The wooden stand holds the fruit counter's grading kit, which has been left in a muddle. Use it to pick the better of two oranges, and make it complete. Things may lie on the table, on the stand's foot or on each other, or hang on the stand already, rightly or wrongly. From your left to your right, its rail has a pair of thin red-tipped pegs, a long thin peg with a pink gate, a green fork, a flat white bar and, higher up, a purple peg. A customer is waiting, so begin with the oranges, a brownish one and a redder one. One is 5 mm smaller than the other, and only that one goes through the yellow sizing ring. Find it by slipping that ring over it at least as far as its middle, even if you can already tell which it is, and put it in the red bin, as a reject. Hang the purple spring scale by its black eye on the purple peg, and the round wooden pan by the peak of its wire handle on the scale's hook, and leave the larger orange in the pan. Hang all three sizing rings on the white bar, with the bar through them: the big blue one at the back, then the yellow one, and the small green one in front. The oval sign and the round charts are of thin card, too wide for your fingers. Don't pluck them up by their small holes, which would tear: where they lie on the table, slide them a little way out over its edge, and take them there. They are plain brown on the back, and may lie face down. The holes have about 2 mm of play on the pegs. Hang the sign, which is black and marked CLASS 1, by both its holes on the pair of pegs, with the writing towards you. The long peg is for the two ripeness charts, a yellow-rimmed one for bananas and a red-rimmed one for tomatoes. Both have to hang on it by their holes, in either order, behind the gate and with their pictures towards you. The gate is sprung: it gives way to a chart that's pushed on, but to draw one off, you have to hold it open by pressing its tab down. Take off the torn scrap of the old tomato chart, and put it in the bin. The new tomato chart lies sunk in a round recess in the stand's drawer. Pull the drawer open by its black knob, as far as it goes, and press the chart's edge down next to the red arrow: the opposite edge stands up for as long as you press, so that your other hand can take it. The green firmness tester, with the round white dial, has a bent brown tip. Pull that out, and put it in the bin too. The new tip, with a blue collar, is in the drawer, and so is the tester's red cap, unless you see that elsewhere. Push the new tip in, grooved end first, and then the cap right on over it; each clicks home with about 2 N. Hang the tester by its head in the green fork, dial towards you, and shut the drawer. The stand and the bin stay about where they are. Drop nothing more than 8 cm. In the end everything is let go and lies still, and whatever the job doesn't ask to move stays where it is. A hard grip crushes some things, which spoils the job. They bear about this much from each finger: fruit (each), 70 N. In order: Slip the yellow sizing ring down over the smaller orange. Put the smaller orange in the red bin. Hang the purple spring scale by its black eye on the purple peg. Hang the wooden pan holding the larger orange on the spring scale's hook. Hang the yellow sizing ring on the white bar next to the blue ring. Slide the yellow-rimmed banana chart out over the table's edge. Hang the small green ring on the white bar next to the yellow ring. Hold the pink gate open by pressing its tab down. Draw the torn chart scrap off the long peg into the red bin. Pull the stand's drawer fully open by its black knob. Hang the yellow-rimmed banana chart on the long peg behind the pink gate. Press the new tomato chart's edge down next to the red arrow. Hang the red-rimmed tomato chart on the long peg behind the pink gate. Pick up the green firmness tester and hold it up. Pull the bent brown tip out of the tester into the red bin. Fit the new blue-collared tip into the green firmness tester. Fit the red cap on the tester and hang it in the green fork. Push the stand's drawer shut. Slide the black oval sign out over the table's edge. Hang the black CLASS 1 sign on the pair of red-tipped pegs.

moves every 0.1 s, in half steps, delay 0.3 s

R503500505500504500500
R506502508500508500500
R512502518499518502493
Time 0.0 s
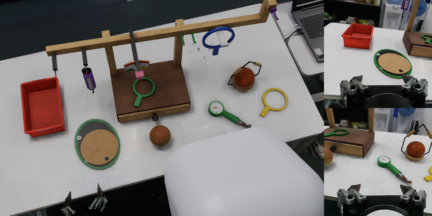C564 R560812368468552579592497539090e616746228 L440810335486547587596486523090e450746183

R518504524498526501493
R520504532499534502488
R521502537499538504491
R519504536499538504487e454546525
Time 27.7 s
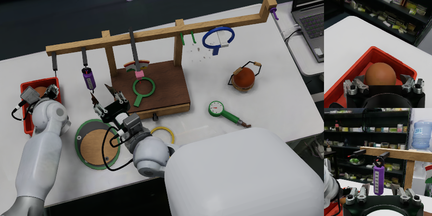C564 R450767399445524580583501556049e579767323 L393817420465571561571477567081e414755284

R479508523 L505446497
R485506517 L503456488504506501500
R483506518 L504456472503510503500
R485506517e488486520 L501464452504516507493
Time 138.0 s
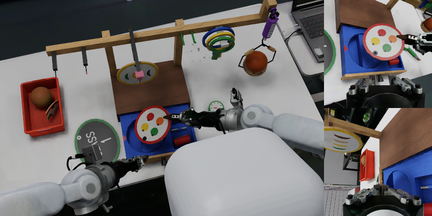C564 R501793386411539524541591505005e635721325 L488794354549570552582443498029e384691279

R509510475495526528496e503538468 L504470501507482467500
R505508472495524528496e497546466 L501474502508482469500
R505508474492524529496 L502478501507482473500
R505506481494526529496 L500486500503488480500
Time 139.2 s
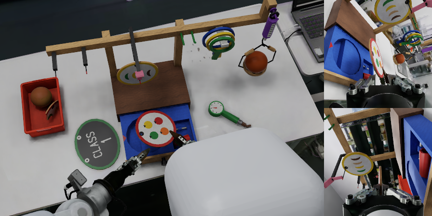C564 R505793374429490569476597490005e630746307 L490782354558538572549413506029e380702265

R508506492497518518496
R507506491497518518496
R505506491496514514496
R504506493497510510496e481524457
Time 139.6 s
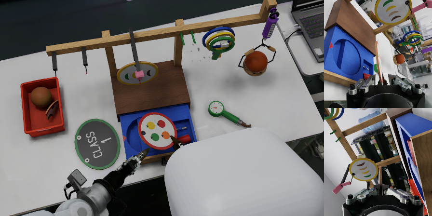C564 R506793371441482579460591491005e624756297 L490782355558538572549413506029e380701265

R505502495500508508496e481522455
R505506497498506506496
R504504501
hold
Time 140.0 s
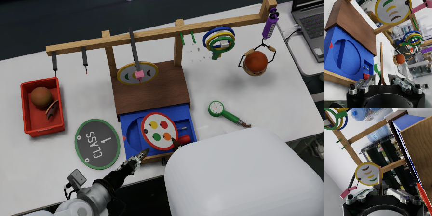C564 R507793369450477584450586494005e619762291 L490782355558538572549413506029e380701265

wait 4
L504504507
L511508513502500501500
L519512520
L523514523
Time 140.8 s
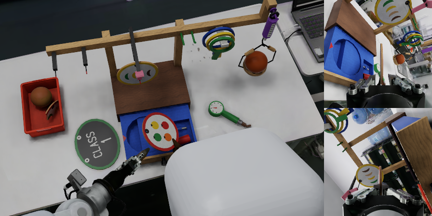C564 R507794369452477585449586494005e618763288 L489782355558538572549413506029e380702266

L521512522501502502500
L511508511
L511506507
L510506509
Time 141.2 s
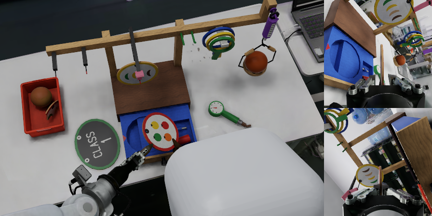C564 R507794369452477585449586494005e618763288 L492784359558537573550413505029e382704271

L514506510
L512508509e504518507
L512508509e505518505
L510508509
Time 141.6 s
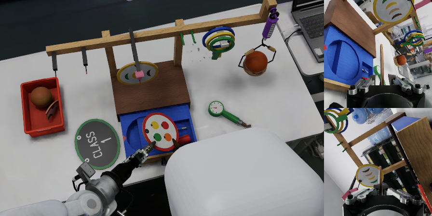C564 R507794369452477585449586494005e618763288 L494786361558537572550414505029e383706275

L511504507
L506504502500500500472
L504502499500500500472
L503502497500500500482
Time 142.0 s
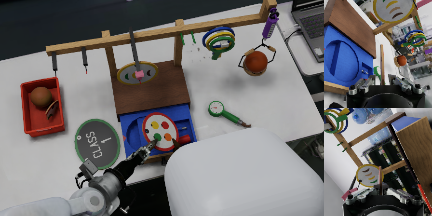C564 R507794369452477585449586494005e618763288 L496787364558537573550414504029e384708277

hold
hold
hold
hold
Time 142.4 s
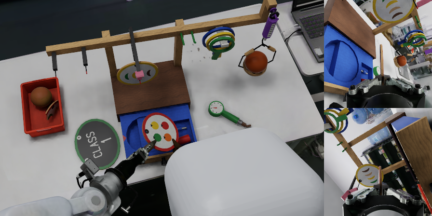C564 R507794368452477585449586494005e618763288 L496787364558537573550414504005e384708277

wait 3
R500500500500500500516
R500500500500500500516
R501500496500500500525
R502502494500500500516 L501496502
R510506480500500500509e504500470 L501496502
R515510469e508498463 L501496502
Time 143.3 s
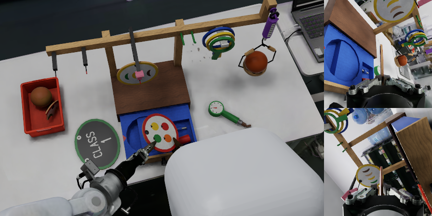C564 R507794369453477585449586494019e618763287 L496787363557538573550414505005e384709277

R513514477 L499496502
R510508480
R512506480
R510508478
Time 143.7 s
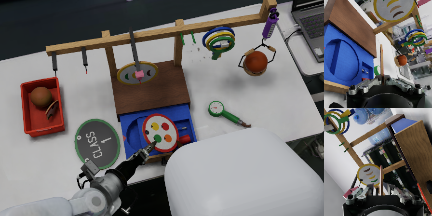C564 R509795365453477585448585495030e619763283 L496787363558538573550414505005e384709277

R507508481
R507508483
R507508483e505496481
R509508484e506496479
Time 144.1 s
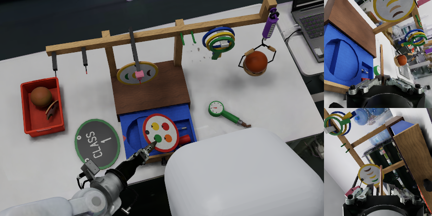C564 R511795362453477585448585495030e620763281 L497787363558537573550414505005e384709277

R508510488
R503506490
R501502496
hold
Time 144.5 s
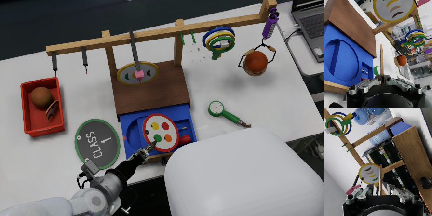C564 R513796359453477585448585495030e621762279 L496787364558537573550414505005e384708277

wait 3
L499498502499504502496
L499498504501506502496
R500502500501496496500 L491494510506512508496
R501502502502492492500 L491492510507518512496
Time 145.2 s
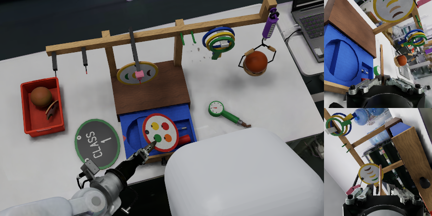C564 R513797358453477585448585495030e621762278 L496787364558537573550414505005e384708277

R504502509504486485500 L485486519510522517496
R503500513505480481500 L485484519513526522496
R507500519509476475500 L482482522515528523496
R505500520509474474500 L482482522513528522496
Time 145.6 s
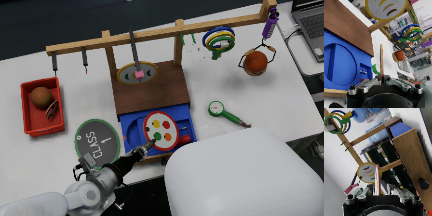C564 R513797358449478583452588493030e623760280 L496785365563538567556417495005e384704277

R507500521509474474500 L479482523513528522496e499476498
R505498518509474474500 L482480522513530522496e500480500
R507500521510474472505 L480478526515528521496
R507500521510472472505 L480476528515528523496
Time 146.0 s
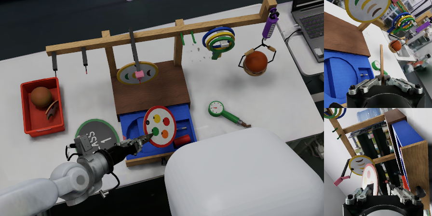C564 R514798362432485572470595491030e632751289 L494782368570543557564428475005e383698277

R509500521509472474505e526450528 L483480524513528522496
R509500521509474474500e521454522 L483478524515528523496
R510498525509476474500 L483482522513530522496
R510496525509474474500 L483480522513530522496
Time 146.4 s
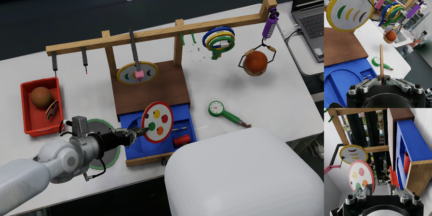C564 R515799365417496555491599493034e638740297 L491778371574549545567441455005e384693279

R510498525512474472500 L480482526515528523496
R509498527512474472500 L481482524513528522496e512480524
R510500525509474474500 L482484522512528524496e515480527
R511498528511476474500 L484478527515528523496
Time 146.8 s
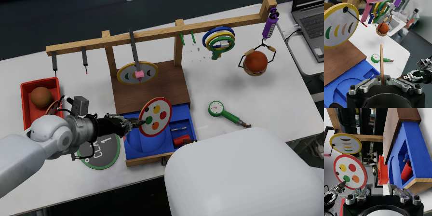C564 R517800368408511538511599499036e642731302 L488774375575557534562457435005e386687284

R511500528512476472505 L485476525513528522496
R511500528510474472505 L483480524513528522496
R510498530509474474500 L481482524513528522496
R510498532511476474500 L481482524513528522496
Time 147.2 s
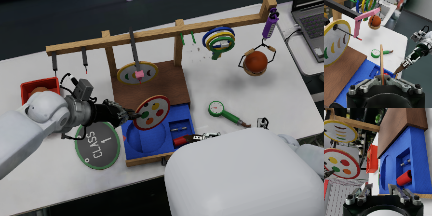C564 R518800371406527521530595509037e642725307 L486770378572566524552473419005e389682290

R509498529511476474500 L482480526513528522496
R507496529511474474500 L482480526513528522496
R512498532511476474500 L484484529512524518496
R519502530514478473500 L483486531510518515496
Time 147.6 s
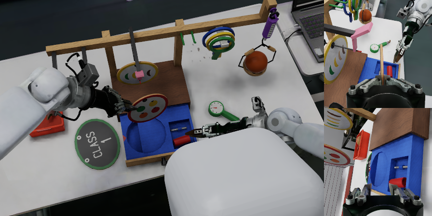C564 R520801375410543507544588520040e641723312 L483767381566573516538486409005e393676295

R538510529515478469500 L486494529505510512496
R551510533517480469500e482412557 L490494528504506507496e516502519
R557512532519480470500 L490500522e507508512
R556512532519480470500 L496500515
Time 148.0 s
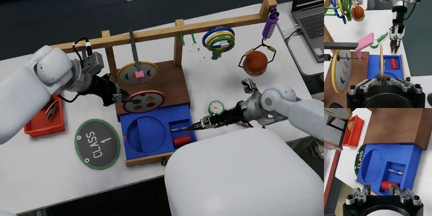C564 R523802380421561495555574537040e637715324 L480763386558581511521498402005e399670302

R554512531517482469500 L498504508
R554512531519482470500 L499504504
R556512532519482470500 L500504500
R556514530519482470500e476446527
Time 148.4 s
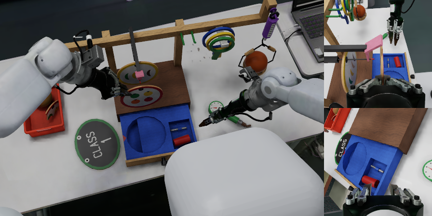C564 R534805386437578493563556554040e634700333 L479762390557582511519500402005e401670304

R554512529519482470500
R554512529519482470500
R531506517509488482500e476462518
R525504513509490484500e476464518
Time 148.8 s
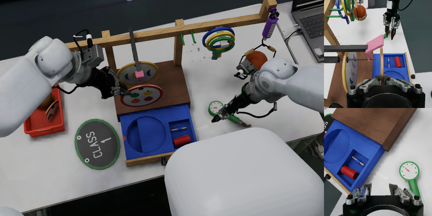C564 R546808392456590497565533568040e630690338 L479762391557582511519500402005e401670304

R534506520512488480500
R533508517511488482500
R518504509507494489500
R515504506505496491500e475466516
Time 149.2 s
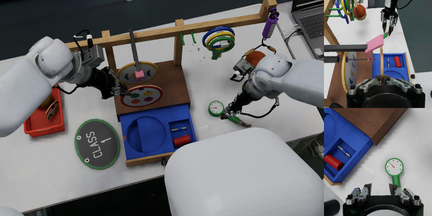C564 R553810396470596502562517576040e626683342 L479763390556582511519500402005e401670304

R516504509505494491500e466458520
R520502512507492489500
R520502510505496491500
R512502508504496493500e473472513
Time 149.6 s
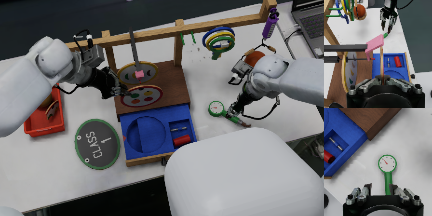C564 R557811398478597505559509580040e623680344 L479763390556582511519500402005e401670304

R512502509506494493500e464464517
R518502509505494491500
R514502504502498494500
R505500504
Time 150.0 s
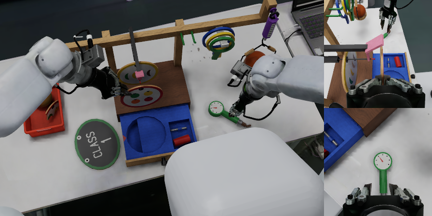C564 R560811399483598508557503582040e618675346 L479763390556582511519500402005e401670304

R503498505
R501498504
R501498504
hold
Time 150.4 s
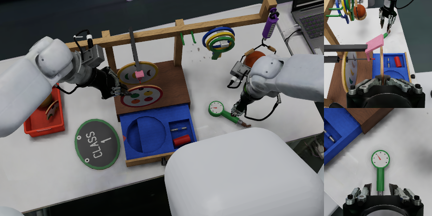C564 R562812400485599509555501583040e616672347 L479763390556582511519500402005e401670304

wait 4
L502500501498502499496
L500500506
L498500514
L498498516
L498498514
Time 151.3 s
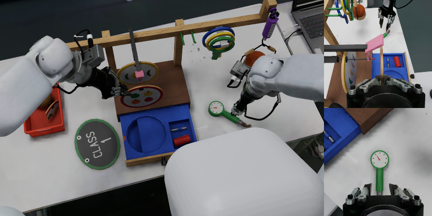C564 R562811400486599509555500583040e616672347 L479763390556582510519499402005e401671305

L500498508
hold
hold
hold
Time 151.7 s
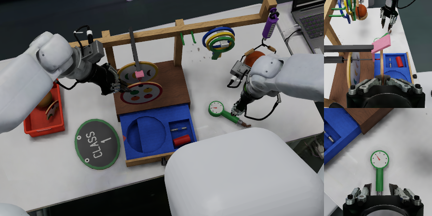C564 R562811400486599509555500583040e616672347 L478763393556582510518499402005e403671307

hold
hold
hold
hold
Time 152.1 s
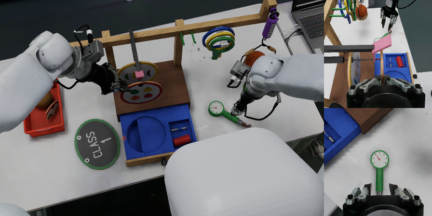C564 R562811400486599509555500583040e616672347 L478763394556582510518499402005e403671307

L501500502
L501500504
L499500504
L498500506
L498500506
L500500508
L499500510
L499500512
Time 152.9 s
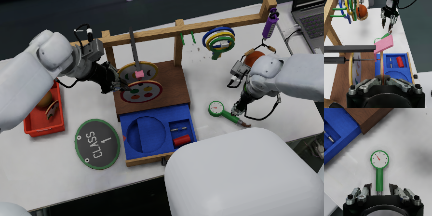C564 R562811400486599509555500583040e616672347 L478763394557582510518499402005e404671308

L498500514
L498500516
L497500512
L497498512
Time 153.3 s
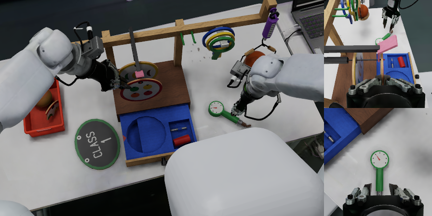C564 R562811400486599509555500583040e616672347 L478763396557582510518499402005e405672309

L498498514
L498500516
L498500516
L498500516
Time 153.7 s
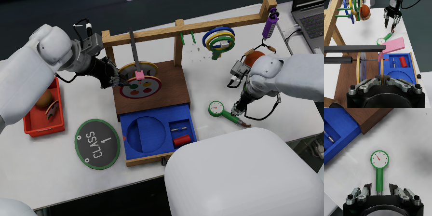C564 R562811400486599509555500583040e616672347 L478763399557582510518499402005e406672310

L498500514
L498500514
L498498516
L498498514
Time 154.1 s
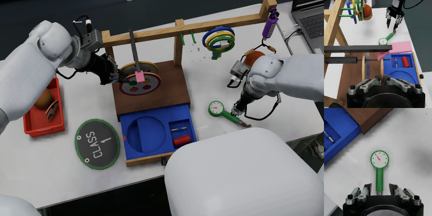C564 R562811400486599509555500583040e616672347 L477763401556582510518499402005e408673312

L498498514e502512507
L498500516e504514507
L498500514
L497500510
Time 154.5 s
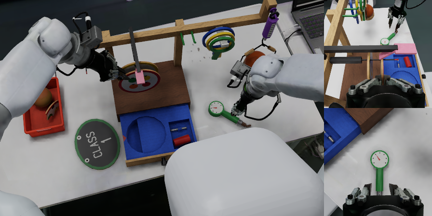C564 R562811400486599509555500583040e616672347 L477763404556582510518499402005e409674314

L498498506
hold
hold
hold
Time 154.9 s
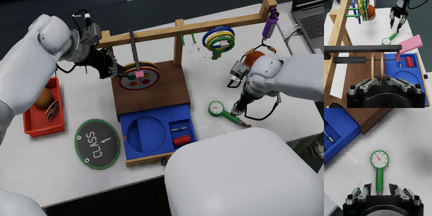C564 R562811400486599509555500583040e616672347 L476763406557582510518499402005e410675315

hold
L499500502501500498514
L499500502501500498514
L500500500500500500512
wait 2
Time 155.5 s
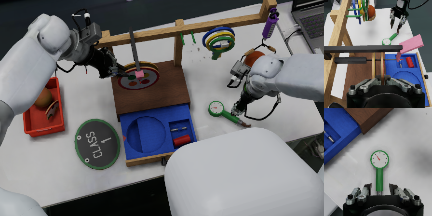C564 R562811400486599509555500583040e616672347 L476762406557582510518499402010e410676315

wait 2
R500508500
R498514501
R494528500e468496520
R489538503501498502500e458500526
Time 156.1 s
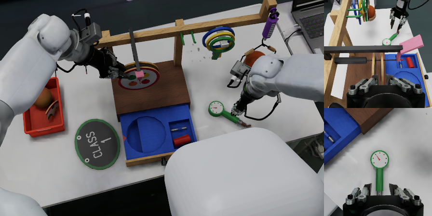C564 R562812400486599509555500583040e615672348 L476762406557582510518499402018e410676315

R498542501
R502538499
R496528499
R493520502e471502515
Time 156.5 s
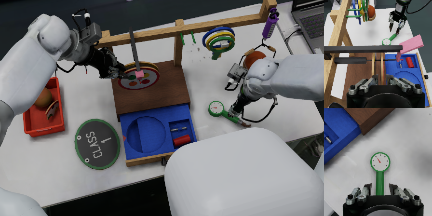C564 R560816401485598510555500584040e610672351 L476762406557582510518499402018e410676315

R493516502e469496514
R500516500
R500516500
R498518499
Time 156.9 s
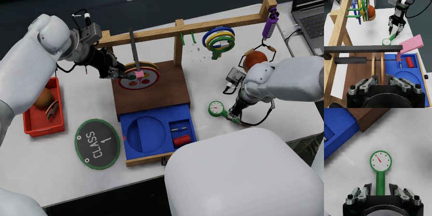C564 R560822401485598510555500584040e607675354 L476763406557582510518499402018e410676315

R498516501
R496510501e483498508
R496504499499500502460e484494506
R501500498500500500460
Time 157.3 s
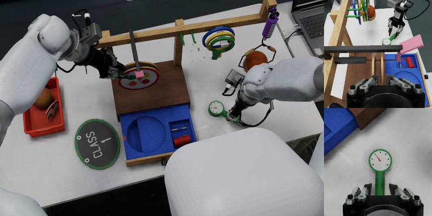C564 R560825402485598510555500584040e603676355 L476763406557582510518499402018e410676315

R502500501500500500471
R498500499500500500479
R499500498500500500479
R499500498500500500479
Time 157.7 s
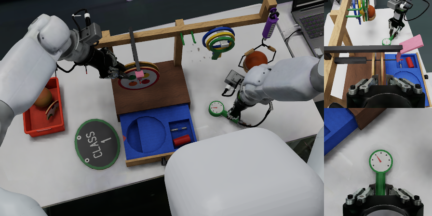C564 R560826402485598510555500584022e601676356 L476763406557582510518499402018e410676315

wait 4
R500492500 L494492498
R500486500 L488482499
R500470500 L476468496498498499500
R501458498 L469458493498496499500
R486444490498504508490 L475470485495488495500
R475438479498504514490 L489488472490484491500
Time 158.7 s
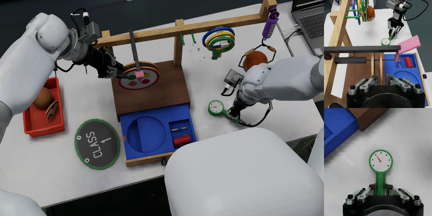C564 R559824402485598510554500584022e602674355 L475760405557582509518498402018e409675314

R482458483499504512490 L497502474491490493500
R475464479496504514490e513474483 L504510476491490493506
R464458472497506518490e518472478 L510516472488484491506
R459448468497506520490 L510522463487482488500
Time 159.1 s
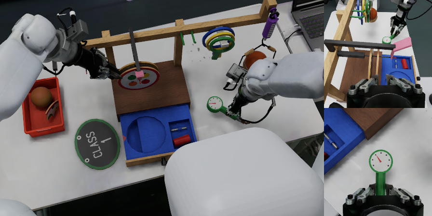C564 R556814400480597510556503583022e606667351 L471756402559580509525493403018e405673309

R475470477496504514490 L509516475492490492500
R473470478498504514490 L509516475491492493500
R462460471497506518490 L512516472488486491500
R453450466496508522490 L510524465486484490500
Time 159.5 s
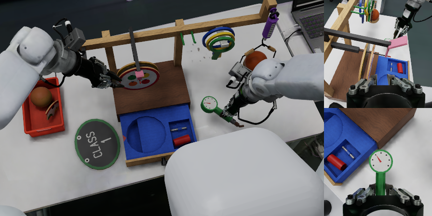C564 R549805394469595508558512581022e611663347 L472759396563577510534484407023e400675305

R468466479498506516490 L507518475489490493500
R467464476498504516490 L509516475490490491506
R460456470497506520490 L510516472489484489506
R451448466498508524490 L508524463486482490500
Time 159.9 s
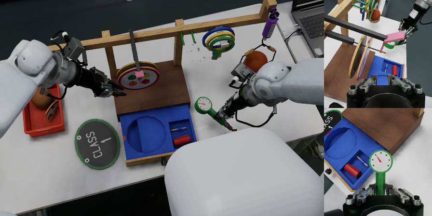C564 R542798389459591508560520578022e617662342 L474762391566574510541475413023e397677301

R467464476498506516490 L509516474491490493500e492498485
R464468480500506516490 L510520478492492492500e496496493
R454460479500508523490 L504528476488488491500
R454462477498508522490 L502530476488488491500
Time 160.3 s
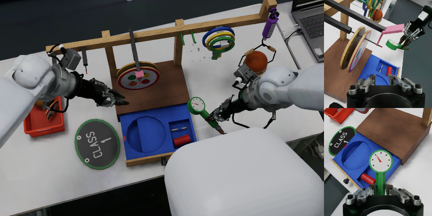C564 R535790384448585508560529575022e624662336 L475765386570571511548465420029e393680297

R450472493502512523490 L500544484490494491500
R441476504507516529490 L498554493491500487500
R439486504509516529490e521552500 L494560500491502487500
R441492511509516527490e510554509 L490562508492502490500e522534535
